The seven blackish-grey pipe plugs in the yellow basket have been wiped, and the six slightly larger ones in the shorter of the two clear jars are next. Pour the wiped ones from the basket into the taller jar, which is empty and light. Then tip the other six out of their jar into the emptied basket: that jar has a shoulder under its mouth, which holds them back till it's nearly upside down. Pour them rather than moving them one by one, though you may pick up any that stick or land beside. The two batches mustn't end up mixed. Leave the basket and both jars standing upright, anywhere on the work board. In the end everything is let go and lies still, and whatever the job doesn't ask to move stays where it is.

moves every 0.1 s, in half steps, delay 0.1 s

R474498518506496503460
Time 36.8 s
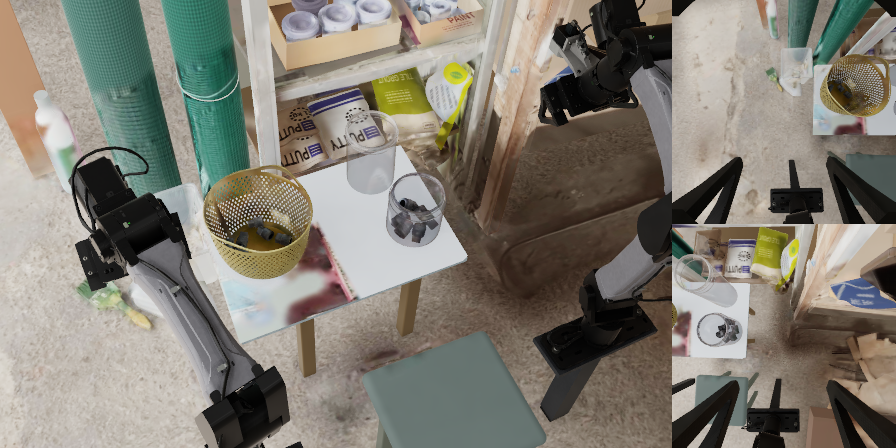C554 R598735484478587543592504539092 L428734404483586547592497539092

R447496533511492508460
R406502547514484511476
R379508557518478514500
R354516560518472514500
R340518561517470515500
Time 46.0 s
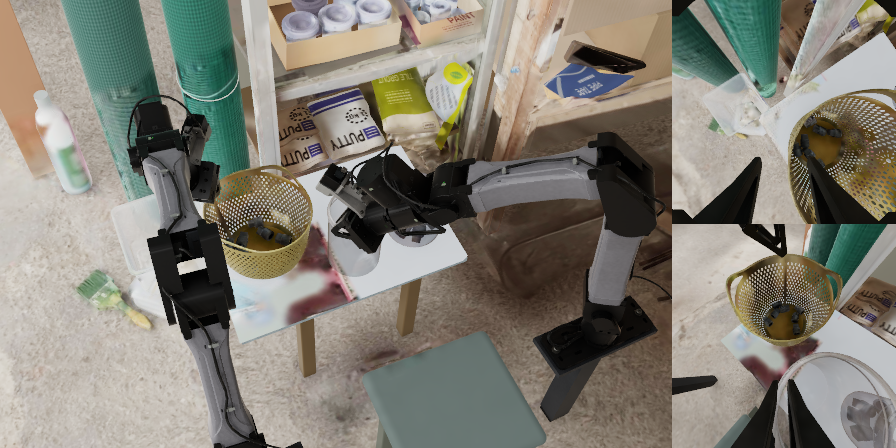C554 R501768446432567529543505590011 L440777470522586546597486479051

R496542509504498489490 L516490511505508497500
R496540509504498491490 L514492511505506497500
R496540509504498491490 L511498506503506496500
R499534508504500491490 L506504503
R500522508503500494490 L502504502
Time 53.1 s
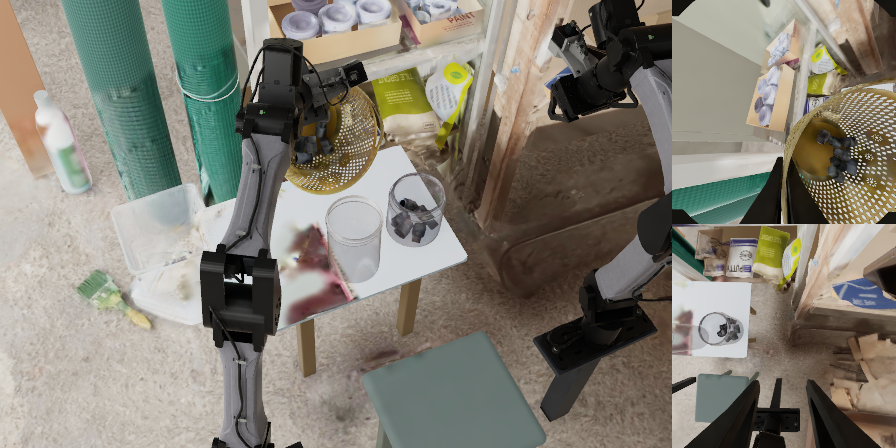C554 R597735484477588543591504540050 L491725490527547584535576446005

L533458500521506506496
L512452502520502502496
L497442506520498500496
L493436507522498500496
L493438505523498498496
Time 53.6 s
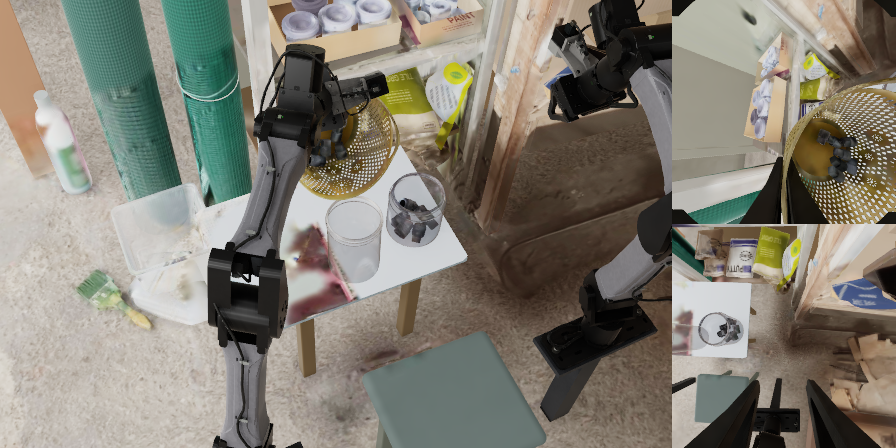C554 R597735484477588543591504540050 L498727489530548582529578444005

L493436505521498498496
L495442503519498497496
L495456503514498499496
L497472504510498500496
L497484504
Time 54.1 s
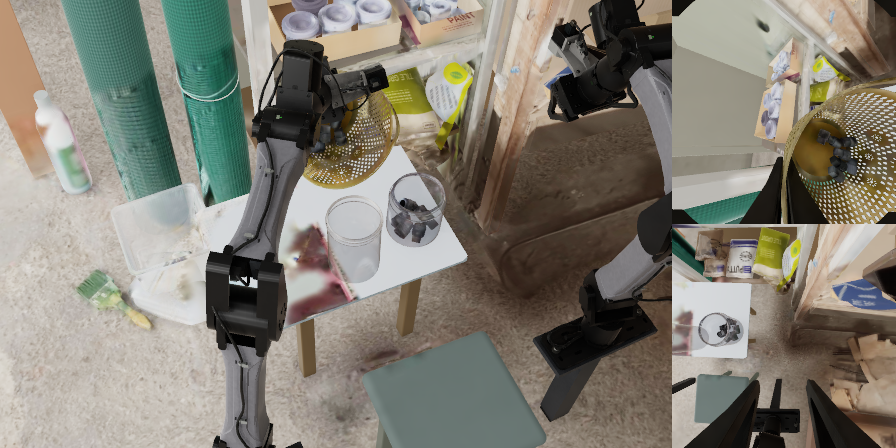C554 R597734484477587543591504540050 L497721489530541586530582451005

L500490502
L500494500
L500496500
hold
hold
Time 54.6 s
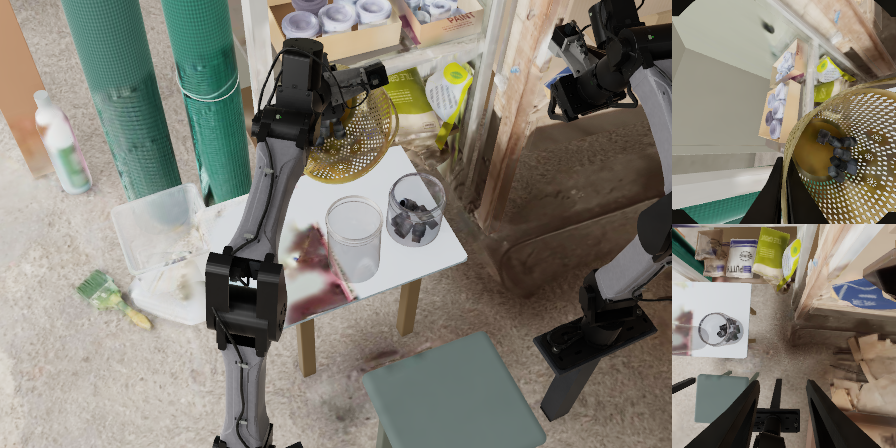C554 R597735484477587543591504540050 L497719490529539587530583453005

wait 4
L500478498512498502496
L499452496526496505496
L505446472539496507496
L514454448547496511496
L525488431543498510496
L531506431541498510496
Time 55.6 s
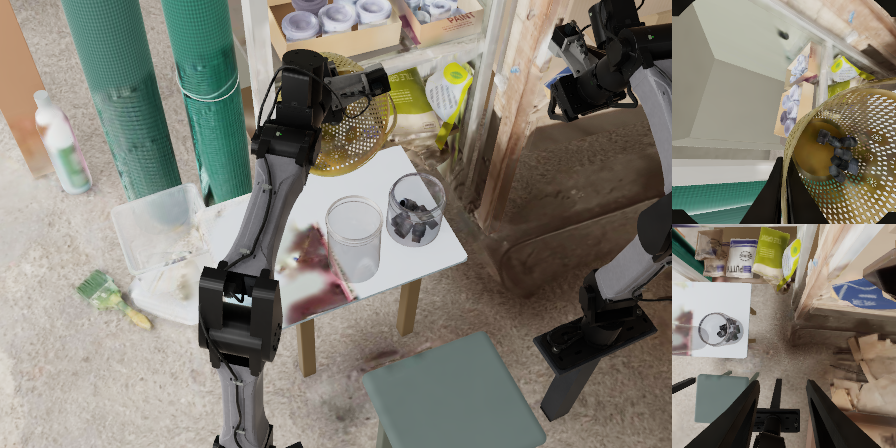C554 R597735484477588543591504540050 L497712483526526593527591467005

L527522444533498508496
L521532455527498507496
L515526466523498506496
L510522469521498506496
L509512473519498506496
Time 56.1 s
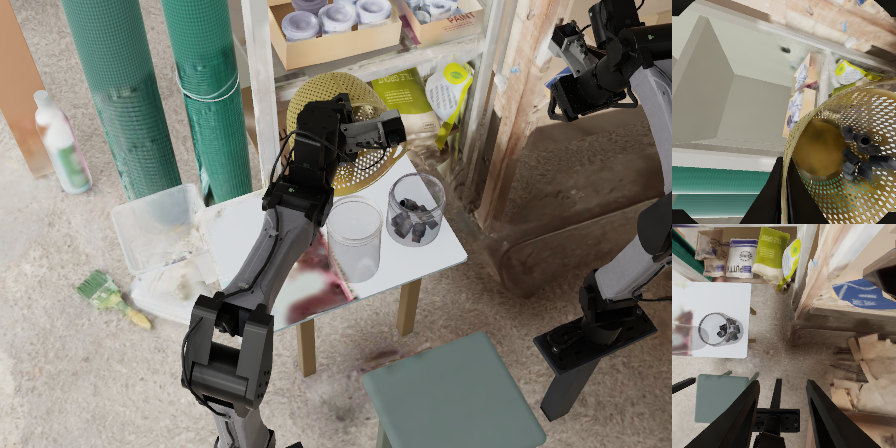C554 R597735484477587543591504540050 L502717472526512596521596482005

L511508474519498506496
L511506474519500506496
L511510474519500506496
L509512473517498505496
L509512473517498505496
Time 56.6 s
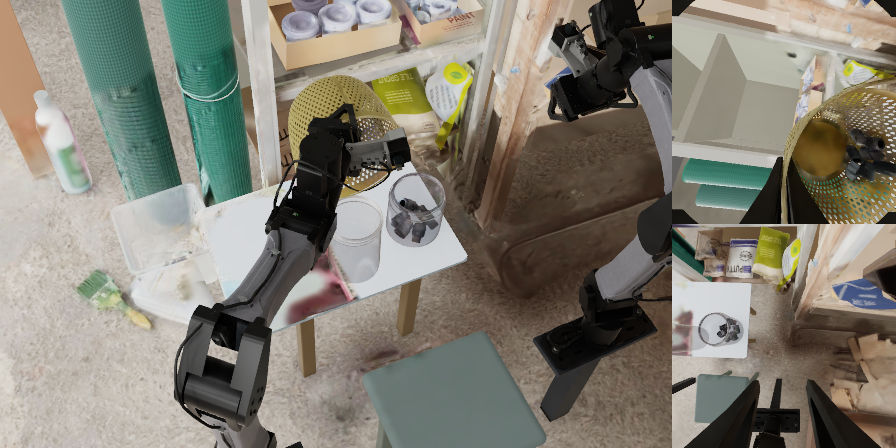C554 R597735484477587543591504540050 L504717466526502596518598493005

L509512473517498505496
L509512473517498505496
L509514473517498505496
L509516473517500505496
L509516471517500505496
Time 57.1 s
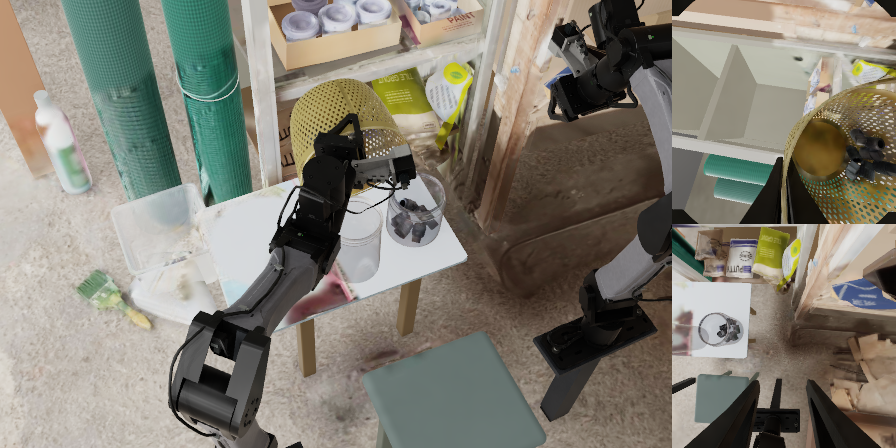C554 R597735484477587543591504540050 L505717461526493596515599503005

L508516471517498505496
L510514469519498506496
L510514469519498506496
L508514471519498506496
L508514471517498505496
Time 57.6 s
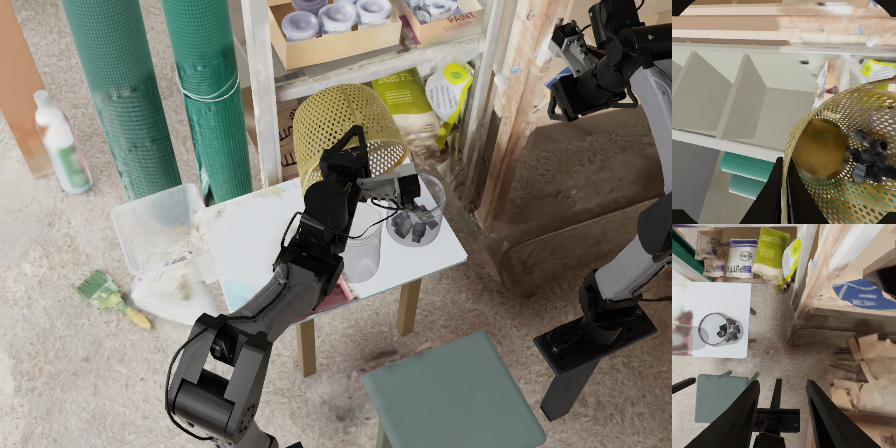C554 R597735484477587543591504540050 L507718456526484595512598514005

L506512469517500505496
L508512467517500505496
L506512467517500505496
L508514467519500508496
L509514465519498508496
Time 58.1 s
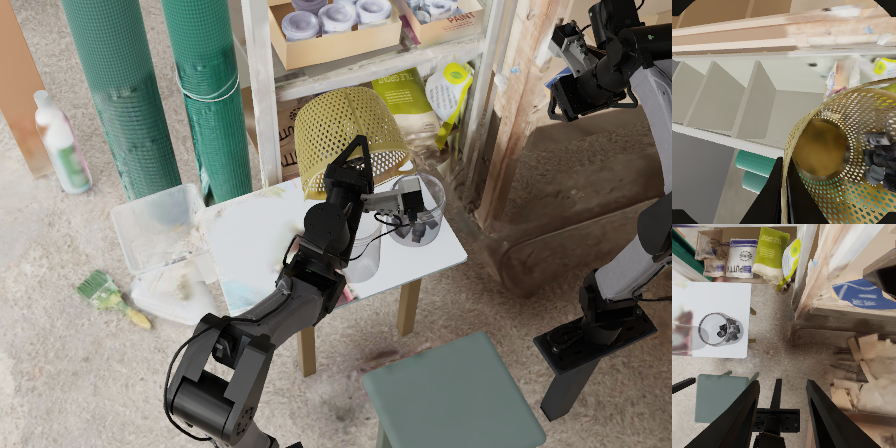C554 R597735484477587543591504540050 L509718451527474593509597524005

L509516463521498508496
L509520461521498506496
L509526461523498508496
L516550470512500510496
L522576482502502513496
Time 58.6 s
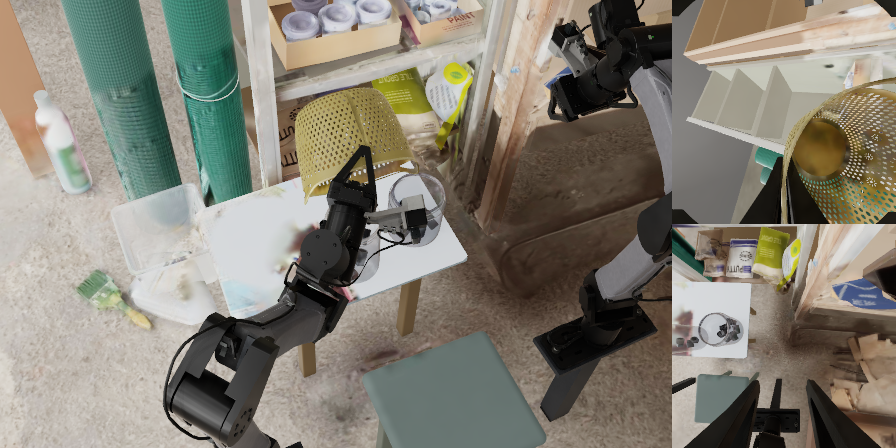C554 R597735484477587543592504540050 L509715443527459587507591540005

L523582496492502513496
L517576505488502512496
L513562508488500510496
L511560508488500510496
L512564510486500510496
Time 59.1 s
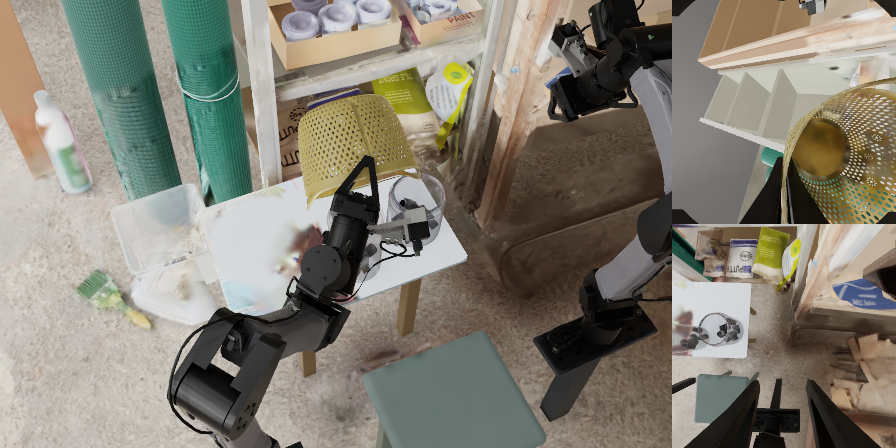C554 R597735484477587543592504540050 L511717440528456585507589544005

L514566513486502512496
L512560512486502510496
L509538508491502506496
L506514501
L504504501
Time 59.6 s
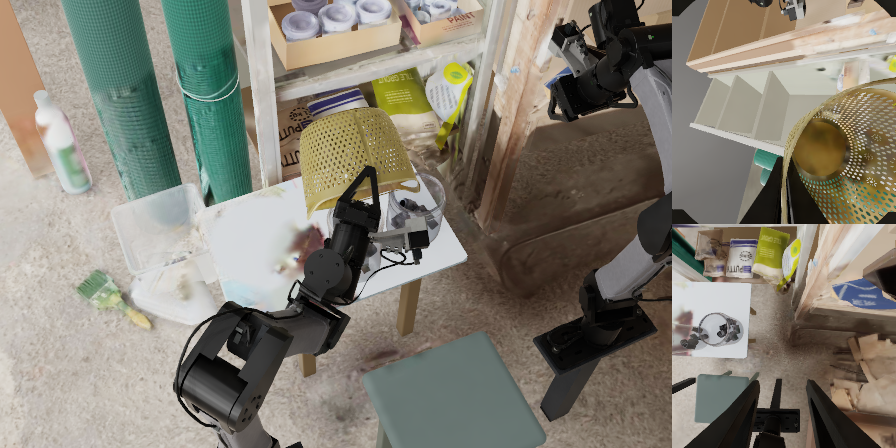C554 R597735484477587543592504540050 L512724442529461588503592539005

L504504501
L504504501
L502504500
L502504500
L502504500
L502504500
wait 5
L502500511487500502496
L505498519477500502496
L480474529466500487496
L455436532464498467496
L419432542452492450496
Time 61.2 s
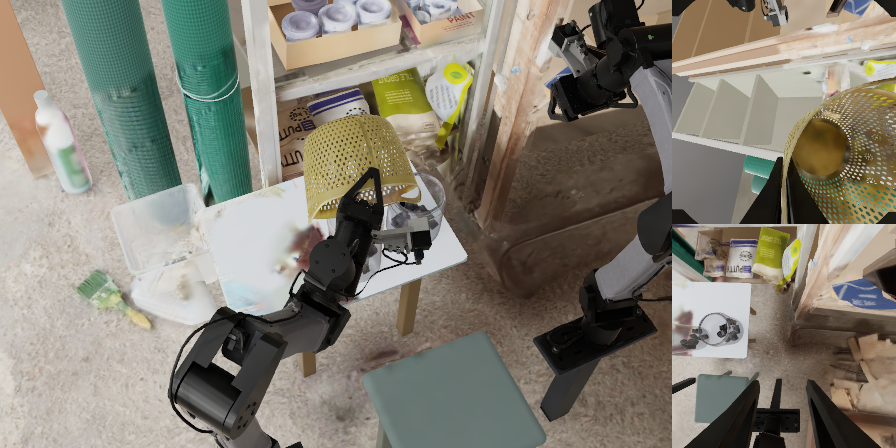C554 R597735484477587543592504540050 L513727444531474591502596527005

L389444548444488439496
R502502498498504500500 L370476551435484435496
R503502496496508501500 L363504547427482431496
R488512490486520508500 L366528540424484429496
R473520483477530514500 L368538532424484427496
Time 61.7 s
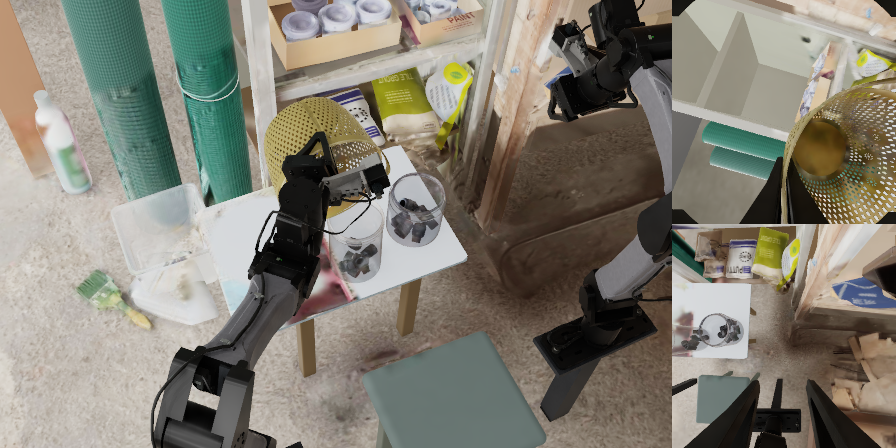C554 R597735484477587543592505538050 L490720455514498599532595497005

R445534477461540521500 L375548525427482425496
R422546471450546525500 L383560525426482427496
R400558471438552527500 L394582525426482427496
R389556471432558528500 L398594522426480429497
R381552473429560529500 L409596517429480432497
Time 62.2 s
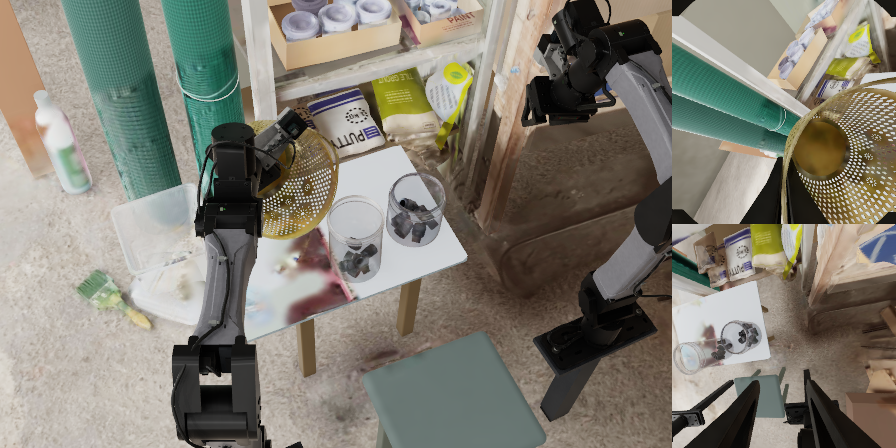C554 R585741482475592530597522513050 L461731463504537593568567470005

R378546477429560529500 L418590513435480433497
R376540479428558527500 L431586509441480436497
R375536481426558527500 L440586505444480441497
R375534485424556524500 L455584504450480444497
R375532483423554522500 L465582502451480446497
